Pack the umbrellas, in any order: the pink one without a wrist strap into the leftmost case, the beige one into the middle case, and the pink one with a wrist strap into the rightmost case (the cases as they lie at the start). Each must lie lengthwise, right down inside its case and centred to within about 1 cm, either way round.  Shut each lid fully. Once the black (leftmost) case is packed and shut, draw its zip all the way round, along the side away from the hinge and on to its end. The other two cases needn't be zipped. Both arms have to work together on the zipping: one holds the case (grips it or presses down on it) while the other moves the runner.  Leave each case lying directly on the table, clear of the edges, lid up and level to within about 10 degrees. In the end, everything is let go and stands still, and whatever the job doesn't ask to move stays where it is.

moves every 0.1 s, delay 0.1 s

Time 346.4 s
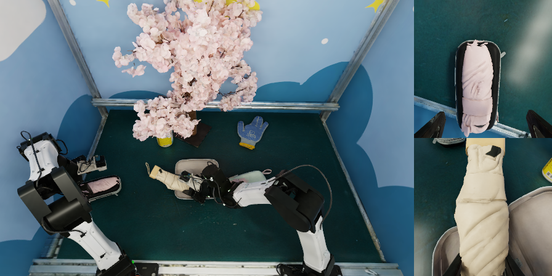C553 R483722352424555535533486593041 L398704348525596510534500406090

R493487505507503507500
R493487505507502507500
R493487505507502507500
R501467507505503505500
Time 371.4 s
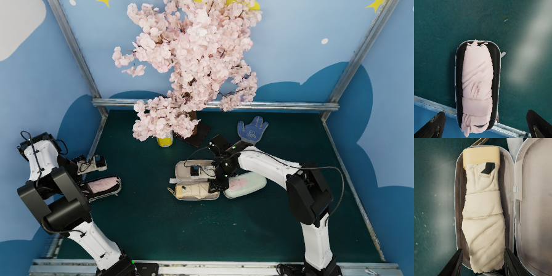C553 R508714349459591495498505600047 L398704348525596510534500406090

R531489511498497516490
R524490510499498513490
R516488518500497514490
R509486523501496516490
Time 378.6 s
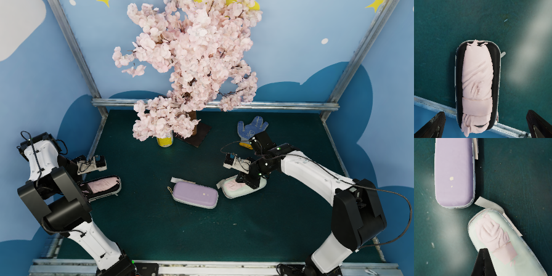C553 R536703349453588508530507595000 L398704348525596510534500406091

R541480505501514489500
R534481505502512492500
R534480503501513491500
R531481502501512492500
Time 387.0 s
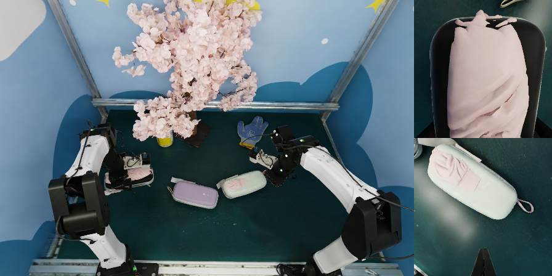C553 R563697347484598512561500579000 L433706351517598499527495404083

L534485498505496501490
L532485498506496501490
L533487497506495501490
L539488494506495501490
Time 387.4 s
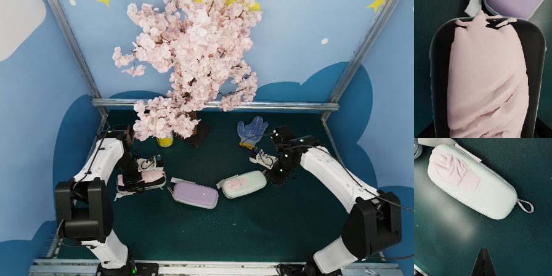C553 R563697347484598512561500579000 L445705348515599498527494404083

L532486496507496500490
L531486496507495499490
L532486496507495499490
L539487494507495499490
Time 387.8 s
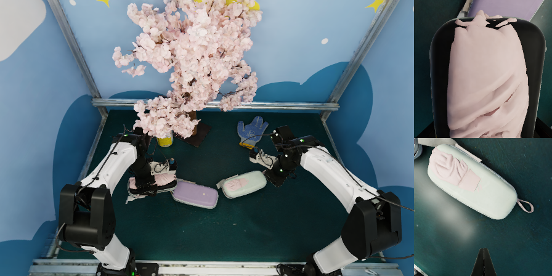C553 R563697347484598512561500579000 L456705345514599499527495404083

L533487495507496498490
L531487495507495498490
L533487494508495498490
L539487492508495498490
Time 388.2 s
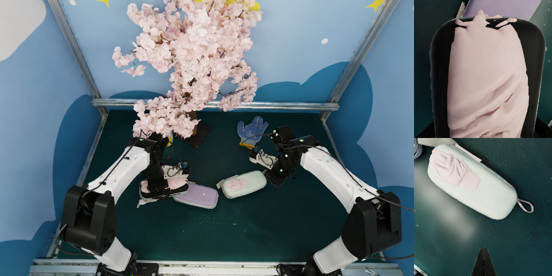C553 R563697347484598512561500579000 L467705342513599499526496404083

L532487494507496497490
L531486494507495496490
L532486493508494496490
L539487490508495495490
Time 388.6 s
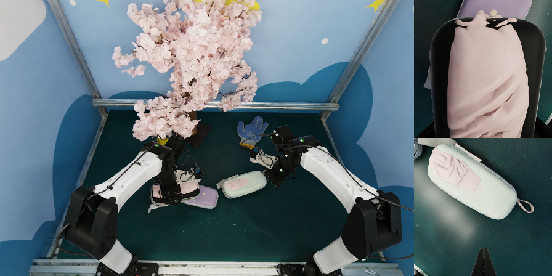C553 R563697347484598512561500579000 L477705337511599500526497404083

L532486492507496495490
L531486493507495494490
L533486491507495494490
L539486489508495494490
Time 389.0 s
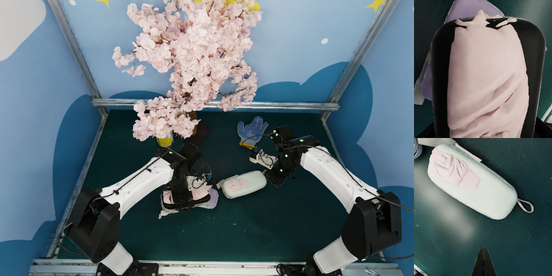C553 R563697347484598512561500579000 L487706332511599501526498404083

L533486491507496493490
L532491492506495493490
L533496492506495493490
L539501488506495493490
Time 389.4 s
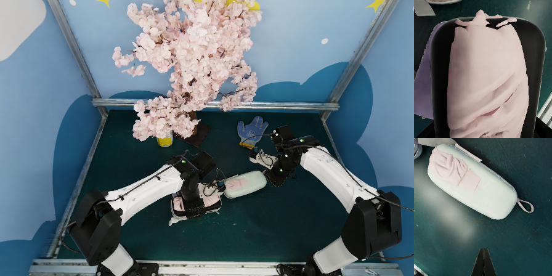C553 R563697347484598512561500579000 L496705326513599502526499403083

L532501491505496493490
L529508492504495493490
L528513493504495493490
L533519491505496493490
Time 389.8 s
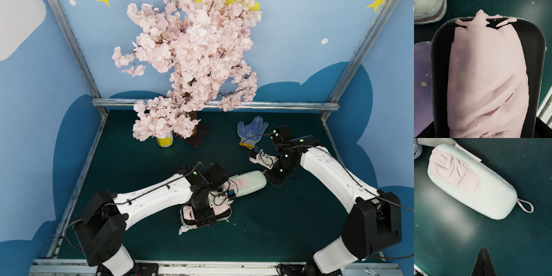C553 R563697347484598512561500579000 L504709320514599503526499403083

L530512493505497493490
L530512495505497492490
L531513496505496491490
L534520492505496491490
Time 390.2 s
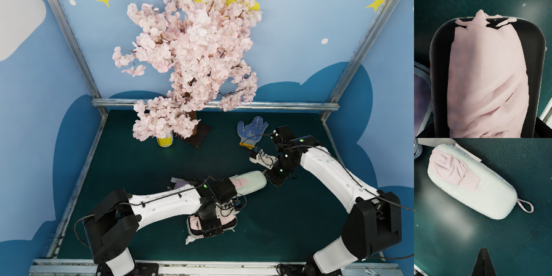C553 R563697347484598512561500579000 L510717314514599503526499403083

L528514494504497492490
L522506501504497491490
L517499509505496491490
L513502508504497492490
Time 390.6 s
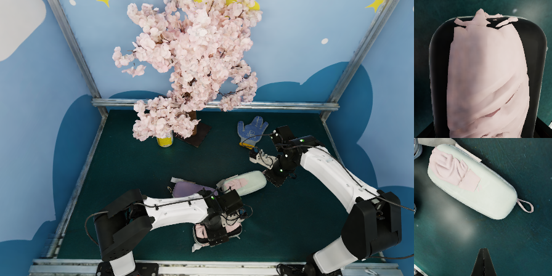C553 R563697347484598512561500579000 L515724310516599504526500403083

L511504507504498494490
R494500493498507501500 L509503506503498495490
R488500486496515502500 L507501505503498496490
R483499481495521503500 L505500505502498497514
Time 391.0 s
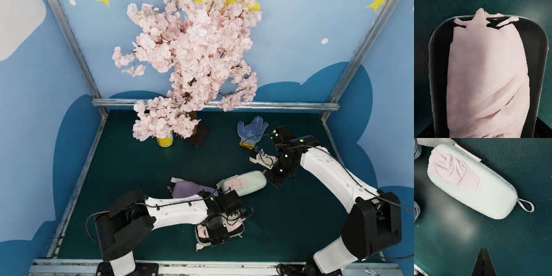C553 R562698347485598511563501578000 L517725311519598505527500404083

R480496479495524504500 L504500504502498497509
R482492479496527505500 L504500504502498497507
R483490479496529505500 L504498504502498497500
R483490479496529505500 L500497502504498491500
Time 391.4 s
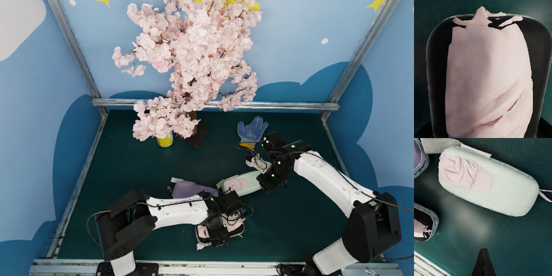C553 R556700340484599507577508563000 L517726311520598506527500404090

R483491479495529505500 L497496501506499484500
R484493479494529505500 L494494499508499478500
R484493479494529505500 L495492500508499476500
R484492478494529504500 L498492502508500475500
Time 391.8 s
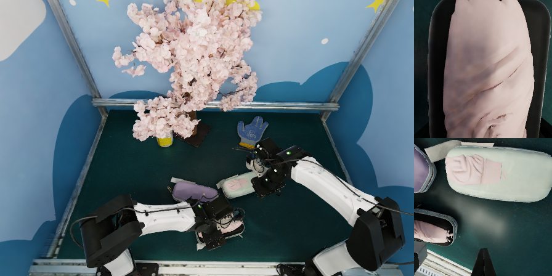C553 R551699334484599505590513541000 L514727310533594511529501404090

R484491478494529504500 L500492502509501475500
R485491478494529504500 L499491502509501475500
R486492478494530504500 L499491501509502475500
R487493477494530504500 L498491500509502475500
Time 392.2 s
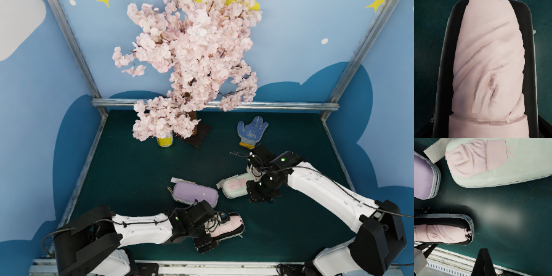C553 R546699327483599503597516516000 L512726310554582518531501405090

R487493478494529504500 L498491500509502474500
R488493478494529503500 L497491499509502474500
R488492479494529503500 L496490499508502475500
R489493479494529502500 L499491499506502482500
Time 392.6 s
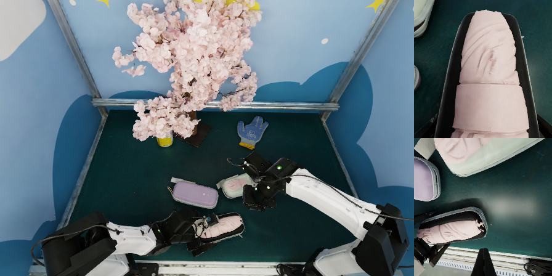C553 R541699320482598500598518489000 L509726309572565524531501405090

R490493478493529502500 L502491500504502489500
R490493478493529502500 L504491500502502494500
R491493478493529501500 L504492500501501496500
R491493478493529501500 L504492501501501496500
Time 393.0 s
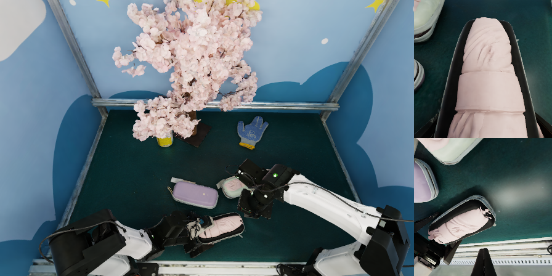C553 R537699314481598498592516464000 L508726309578557525530501405090

R492493478493530500500 L504492501501501496500
R493498478493530500500 L503493501502501496492
R494503478493530500500 L503494501502501497492
R496509483495525500500 L502496501501500498484
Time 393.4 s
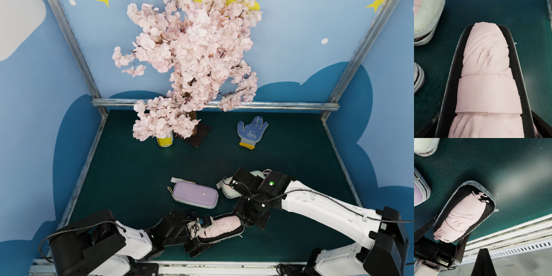C553 R534699307482598494579511440000 L509725309580555525529500404085

R495511489497520501500 L501497501501500499485
R493509495500515503500 L501498501501500500487
R493507497501511503500 L501498501501500500492
R492504499501509504500 L501498501501500500492
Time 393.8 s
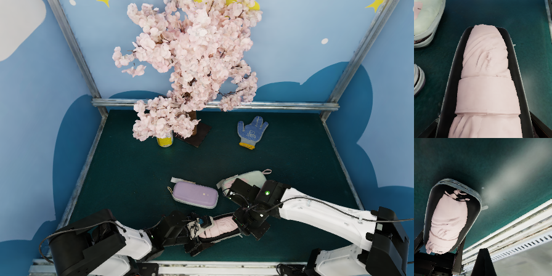C553 R534705302484598492568505426000 L509724309580555525529500404081

R493503499501507504500 L501498501500500500492
R493503499501506503500 L501498501
R494503498501505503500 L501498501
R494503498501505503500 L501498502
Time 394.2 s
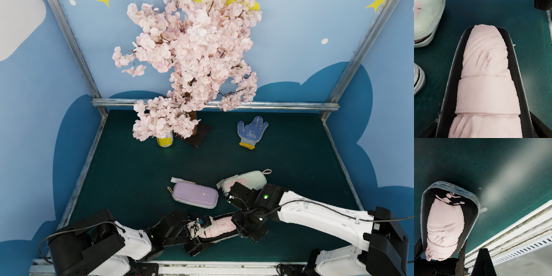C553 R534708301483598492563505422000 L509724309580555525529500404081

R495502499501504502500 L501499502
R495500500502503502500 L502499502
R495498501502502502500 L502499502
R497498500 L502499502
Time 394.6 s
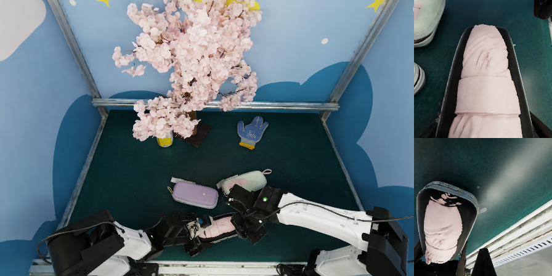C553 R533709301482598493560505420000 L509724309580555524529500404081

R498498500 L501499502
R498498500 L501499501
R498497500
R499497500
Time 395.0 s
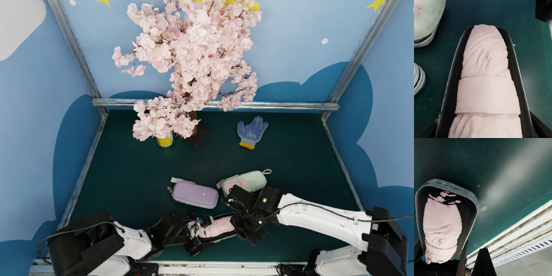C553 R532709300481598493559505420000 L509724309580555524529500404081

R499497501
R500498501
hold
hold
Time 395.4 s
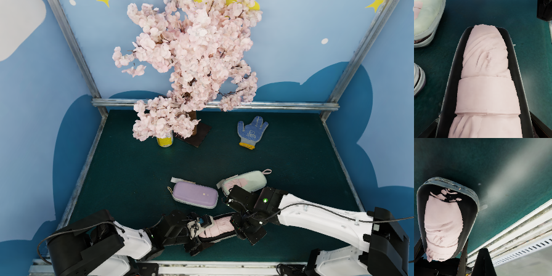C553 R532708300480598493559506420000 L509724309580555524529500404081

hold
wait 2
R493513499
R486526497
R484529497
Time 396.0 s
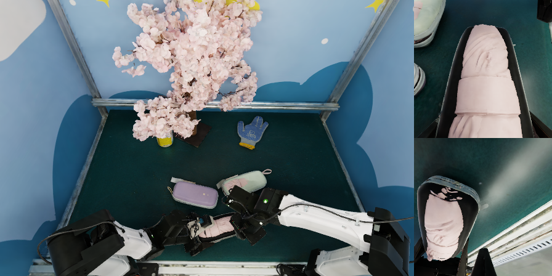C553 R531710300480598494559507420000 L509724309580555524529500404081

R486533499
R487532502501503501500
R491532503
R493532504
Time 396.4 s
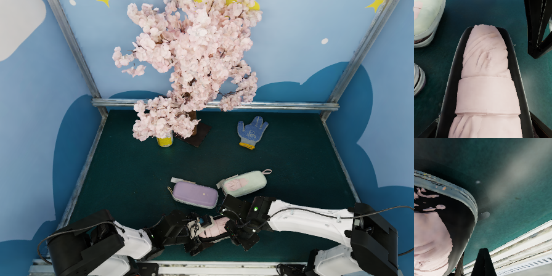C553 R528719298480598493559506420000 L509724309580555524529500404081

R496522505
R498513506
R509506508501500499500
R520504511
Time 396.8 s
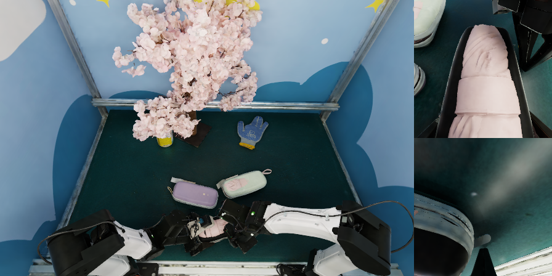C553 R528725298479598494559507419000 L509724309580555524529500404081

R529503514501500496500
R531500516502499496500
R525500511502493496500
R521502507502489495500 L501499498
